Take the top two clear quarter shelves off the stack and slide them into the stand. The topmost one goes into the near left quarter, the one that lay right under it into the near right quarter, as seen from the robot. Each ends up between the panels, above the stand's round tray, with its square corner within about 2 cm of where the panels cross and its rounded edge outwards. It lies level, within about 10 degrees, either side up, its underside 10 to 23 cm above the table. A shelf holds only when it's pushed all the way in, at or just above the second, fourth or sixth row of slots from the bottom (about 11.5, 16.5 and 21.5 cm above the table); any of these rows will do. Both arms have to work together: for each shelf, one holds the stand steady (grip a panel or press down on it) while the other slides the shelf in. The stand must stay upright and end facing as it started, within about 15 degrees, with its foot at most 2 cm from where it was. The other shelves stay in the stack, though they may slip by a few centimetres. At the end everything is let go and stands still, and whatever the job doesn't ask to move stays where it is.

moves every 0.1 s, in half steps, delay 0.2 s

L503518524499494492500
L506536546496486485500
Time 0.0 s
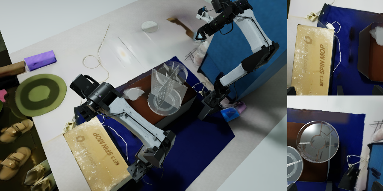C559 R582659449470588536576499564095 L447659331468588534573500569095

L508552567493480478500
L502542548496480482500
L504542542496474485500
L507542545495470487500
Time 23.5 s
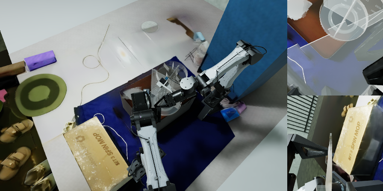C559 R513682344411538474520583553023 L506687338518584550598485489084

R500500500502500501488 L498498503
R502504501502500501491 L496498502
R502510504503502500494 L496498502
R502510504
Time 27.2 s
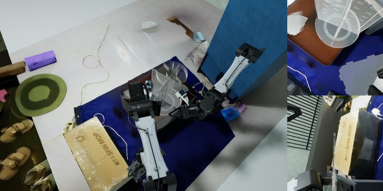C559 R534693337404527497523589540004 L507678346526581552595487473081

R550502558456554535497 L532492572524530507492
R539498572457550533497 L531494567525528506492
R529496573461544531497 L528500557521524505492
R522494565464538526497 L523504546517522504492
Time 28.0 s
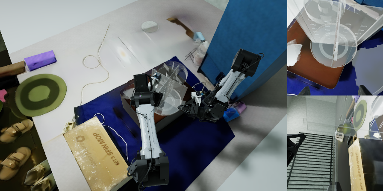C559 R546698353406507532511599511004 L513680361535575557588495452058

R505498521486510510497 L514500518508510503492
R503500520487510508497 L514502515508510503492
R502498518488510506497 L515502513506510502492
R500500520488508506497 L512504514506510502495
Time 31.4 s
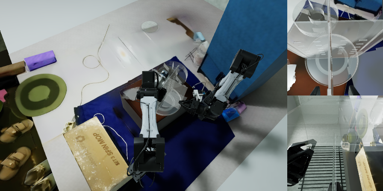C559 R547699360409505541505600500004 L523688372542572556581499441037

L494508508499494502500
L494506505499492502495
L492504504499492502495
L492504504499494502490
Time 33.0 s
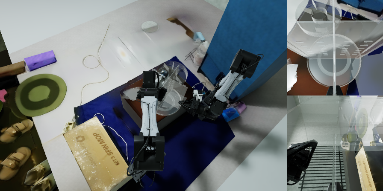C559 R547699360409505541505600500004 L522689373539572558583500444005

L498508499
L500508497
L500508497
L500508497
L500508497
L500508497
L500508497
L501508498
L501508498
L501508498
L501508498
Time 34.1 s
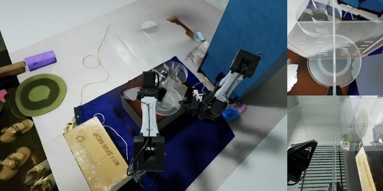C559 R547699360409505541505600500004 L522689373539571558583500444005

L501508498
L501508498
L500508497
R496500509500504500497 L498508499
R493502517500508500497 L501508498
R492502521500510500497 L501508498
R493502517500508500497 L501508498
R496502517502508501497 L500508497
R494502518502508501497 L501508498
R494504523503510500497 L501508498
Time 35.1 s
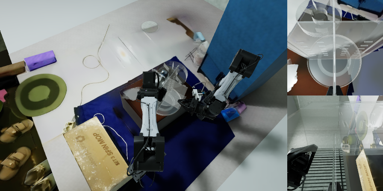C559 R546698362410505544505600499004 L522689373539571558583500444005

R494506525504512498497 L501508498
R496506519504508498497 L501508498
R499506512504506498497 L501508498
R501506508 L501508498
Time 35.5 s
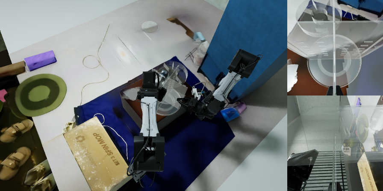C559 R545698365412504547504600499004 L522689373539571558583500444005

R501506508 L501508498
R501506508 L500508497
R501506508 L500508497
R501506508 L501508498
R503506507 L501508498
R501506508 L501508498
R501506508 L501508498
R501506508 L501508498
R501506508 L501508498
R501506508 L501508498
R501506508 L501508498
R500506514503506500497 L501508498
R499508519503508500497 L501508498
R500506517501508498497 L501508498
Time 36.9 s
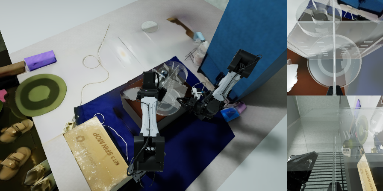C559 R545699365412504548504600499004 L522689373539571558583500444005

R500504517501508498497 L500508497
R500502517500508500497 L500508497
R498498516499508502497 L501508498
R498496513499506502497 L501508498
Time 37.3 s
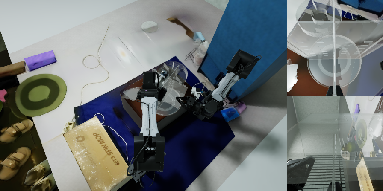C559 R544700368414505551505600500004 L522689373539571558583500444005

R497496510 L501508498
R499496509499504502497 L501508498
R498496506 L501508498
R500498503 L501508498
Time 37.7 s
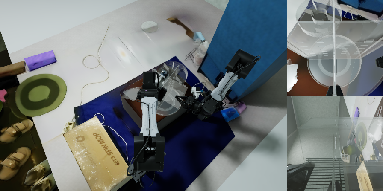C559 R544700370416504554505600499004 L522689373539571558583500444005

L501508498
L501508498
L501508498
L501508498
L501508498
L500508497
L501508498
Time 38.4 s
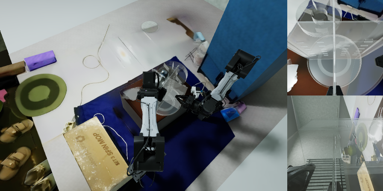C559 R544700370416504554504600499004 L522689373539571558583500444005

L501508498
L501508498
L500508497
L501508498
R502502501 L501508498
R502506501 L501508498
R502508501 L501508498
R502510501 L501508498
R502508501 L501508498
R502506501 L500508497
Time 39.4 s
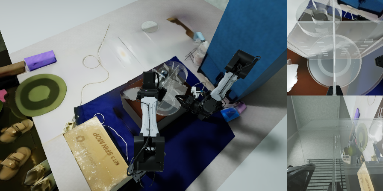C559 R544700370416504554504600499004 L522689373539571558583500444005

R502504501500500500540 L500508497
R502506501500500500540 L501508498
R502506501500500500531 L501508498
R500506500501498498506 L501508498
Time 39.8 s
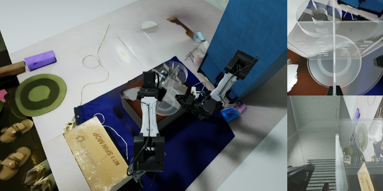C559 R544700370416504555504600499041 L522689373539571558583500444005

L501508498
L501508498
R500504500 L501508498
R500504500 L501508498
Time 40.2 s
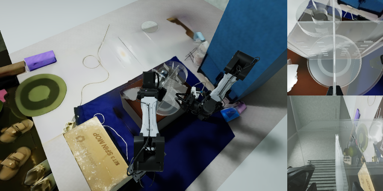C559 R544700371417504555504600499046 L522689373539571558583500444005

R500504480501490498500 L501508498
R497502459500484497500 L498508499
R498502444501478496500 L500508497
R497500439500476497500 L501508498
R495498442498478499500 L501508498
R495498459498484499500 L501508498
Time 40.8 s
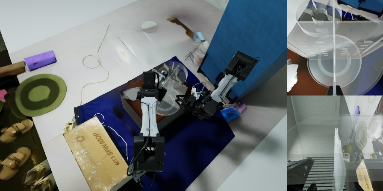C559 R544701366414504550505600500046 L522689373539571558583500444005

R494498461498484499500 L501508498
R495498462497484498500 L501508498
R496498460497484498500 L501508498
R496498460497484498500 L501508498
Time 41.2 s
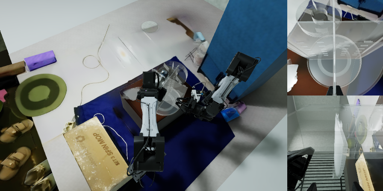C559 R545700362411504546505600501046 L522689373539571558583500444005

R497496463496486499500 L501508498
R497496463496486499500 L501508498
R497494466494486501500 L501508498
R495496472494488501500 L501508498
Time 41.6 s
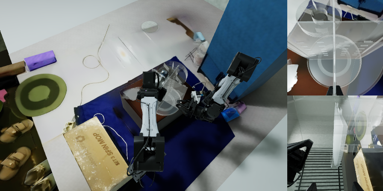C559 R545701359410505542507600502046 L522689373539571558583500444005

R496496478494490501500 L501508498
R497496480496492499500 L501508498
R496498482497492500500 L501508498
R496496482497492500500 L501508498
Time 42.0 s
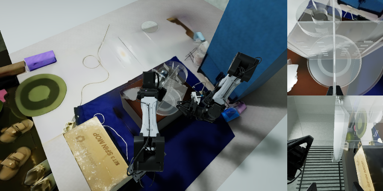C559 R545701358409505541506600502046 L522689373539571558583500444005

R496496482494492501500 L501508498
R497498483497492500500 L501508498
R497500483497492500500 L501508498
R497500483497492500500 L501508498
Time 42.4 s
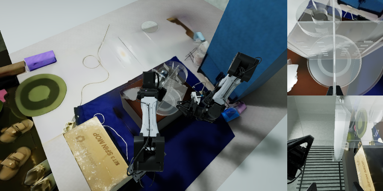C559 R545700357409505541506600501046 L522689373539571558583500444005

R497500483498492499500 L501508498
R497500483498492499500 L501508498
R497502483498492499500 L501508498
R497500483498492499500 L501508498
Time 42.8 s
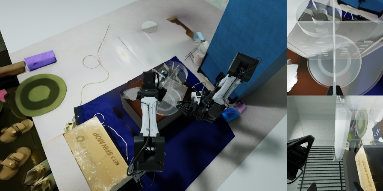C559 R544700357409505541506600501046 L522689373539571558583500444005

R497500483498492499500 L501508498
R497500483498492499500 L501508498
R497500483498492499500 L501508498
R497500483498492499500 L501508498497500500536
R498500486498494499500 L501508498497500500536
R498498489 L500502500497500500521
R497498493 L499488504
R500498497 L499486504
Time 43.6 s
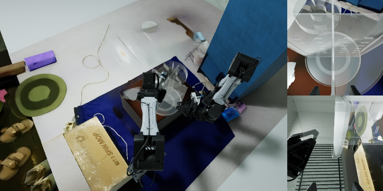C559 R544701356408506539507600502046 L522692373539573556583499444039

R500496497 L499484504
R500496497 L484452481
R500496497 L469418458504502501500
R500496497 L465404470501490496500
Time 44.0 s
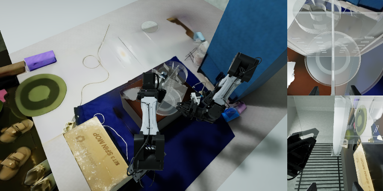C559 R544701356408506538507600502046 L522692372539574555583498444039

R500496497 L466398496500476493500
R498496499 L475426514491468489500
R498496499 L472452522483458486500
R498496499 L466468527479452485500
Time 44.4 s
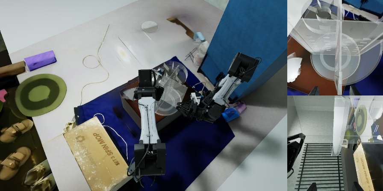C559 R544701355408506538507600502046 L517680371537572559587496451039

R498496499 L459468530480448486500
R500496500 L458466531482446487507
R500496500 L454468533484446488507
R500496500 L452474532484444488511
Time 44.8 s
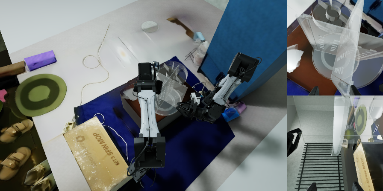C559 R544701355408506538507600502046 L514678376529577557595485472042

R500496500 L451478531484444488508
R500496500 L452482530484444488511
R500496500 L452484530485444490507
R500496500 L452490530485444490511
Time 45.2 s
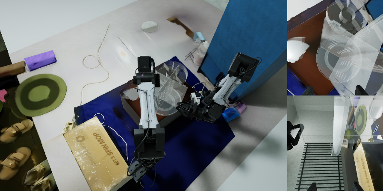C559 R544701355408506538507600501046 L508678381520581556597477498056

L452494530484444491508
L451496531484444491511
L452498530484444491507
L451504527484444491511
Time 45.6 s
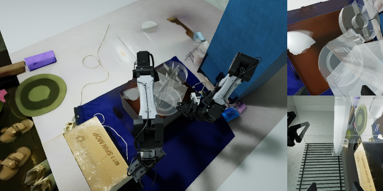C559 R544700355408506538506600500046 L504680386512585552593472524070

L453508525484444491508
L453514525484444491511
L453516525485444494507
L454520523485444494511
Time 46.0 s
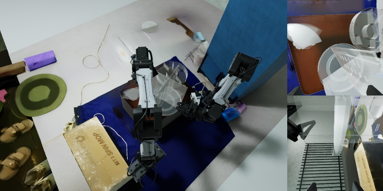C559 R544700355408506538506600500046 L499685392505589545582471549084

L455522522485444494508
L455526522485442494500
L456530520483442496500
L459536520482442494500
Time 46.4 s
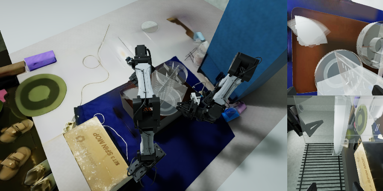C559 R544700355408506538506600500046 L495691396499593537566473570094

L461540516482444494500
L461542514481444496500
L462544512482444497500
L463548510482442497500
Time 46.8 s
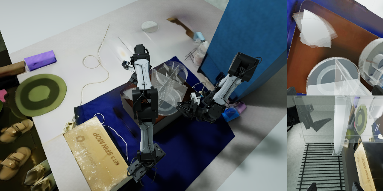C559 R544700355408506538506600500046 L492701401495596528545477586094

L465552507481442499500
L467556506480442498500
L468558504480442498500
L468560500480444498500
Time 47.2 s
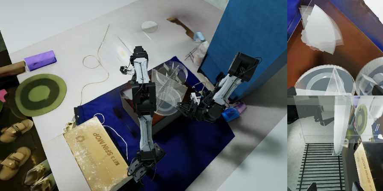C559 R544700355408506538506600500046 L489711405493598518520483596094

L470562498480444500500
L472558495480446500500
L476550493482450502500
L478538489483458503500
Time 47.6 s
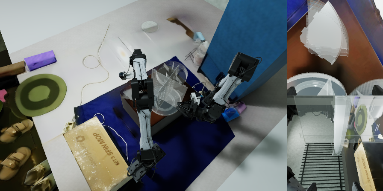C559 R544700355408506538506600500046 L487724407493599509495491599094

L479518485488470503500
L479512485488474503500
L479510485489478505500
L479514485488478503500
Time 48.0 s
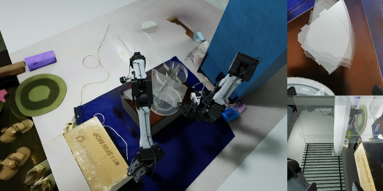C559 R544700355408506538506600500046 L487730408494600504479495598094

L481518482487482505500
L482514484487482505500
L482510484488484503500
L482508484488484503500
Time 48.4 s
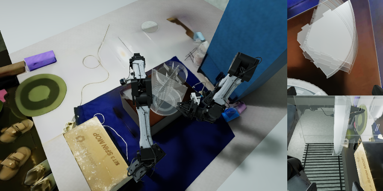C559 R544700355408506538506600500046 L486734408494600501471497596094

L481506482488486503500
L481502482489490505500
L482498480489494505500
L484494481489496505500
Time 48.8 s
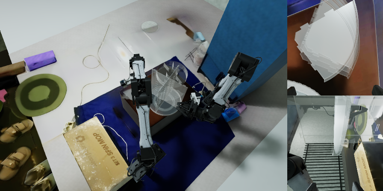C559 R544700355408506538506600500046 L486736409494600500466498594094

L484494481489496505500
L484494481489496505500
L485496480489496505500
L484496478489498505500
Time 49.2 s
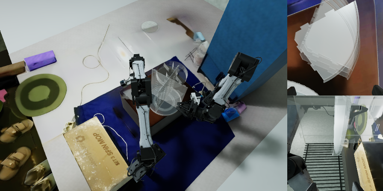C559 R544700355408506538506600500046 L486736409494600500465498594094

L485496480489498505500
L484496478489498505500
L485496480489498505500
L485496480489498505500
L485496480489498505500
L484496478489498505500
L482518480489498505500
L481534482489498505500
L483546483490498503500
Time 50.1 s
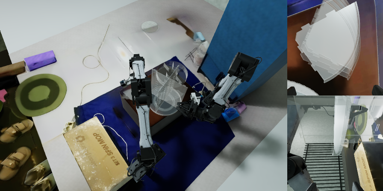C559 R544700355408506538506600500046 L486736409494600499464498593094

L484552481490498503500
L486540485493498503500
L487530491495498504500
L487524493
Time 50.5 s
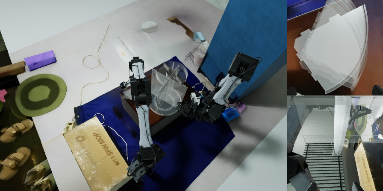C559 R544700355408506538506600500046 L485743407494600497464501593094

L489524492
L489528487495498504500
L489524485493498503500
L488522486493498503500
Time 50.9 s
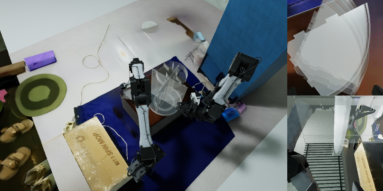C559 R544700355408506538506600500046 L485745408494600498464499593094

L488520489495498504500
L488516489495498504500
L489514487493498503500
L489510487493498503500
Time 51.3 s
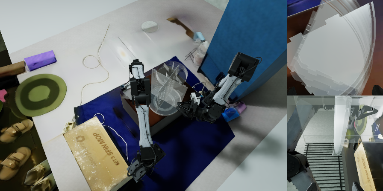C559 R544700355408506538506600500046 L485748408494600498464499593094

L490508486493498503500
L489506487493500503500
L489504487493500503500
L489504487493500503500
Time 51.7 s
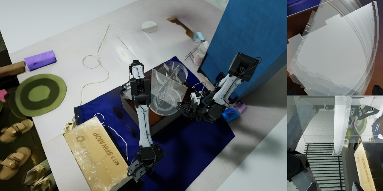C559 R544700355408506538506600500046 L485749408494600498464500593094

L489504487493500503500
L489504487493500503500
L489504487493500503500
L491502489493500503500
L493500490
L497496493
L500494497
L500494497
